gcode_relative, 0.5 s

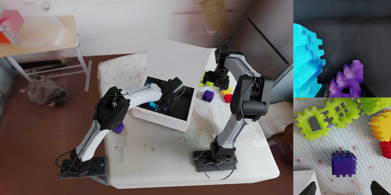R 346 -365 98, 8 -5 -100, -44 -90 1, 79. L 304 -109 24, 30 -14 -94, -41 -91 0, 41. Camera -172 22 865, 53 -3 -85, -7 -100 -1

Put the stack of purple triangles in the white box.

T1 G91 G1 X0.0 Y0.0 Z0.0 A0.0 B0.0 C0.0 S79.1
T2 G91 G1 X-0.7 Y-0.6 Z0.2 A0.1 B0.0 C0.0 S27.5
